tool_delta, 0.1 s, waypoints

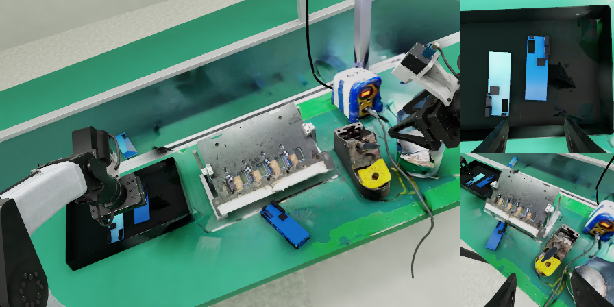R 186 473 460, -64 58 50, 62 0 79, 60. L -377 620 479, -12 92 38, 96 1 28, 60. Camera 710, -17 72 68, 97 23 0

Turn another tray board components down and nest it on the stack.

R499500499500499500501 L518500515496510505499
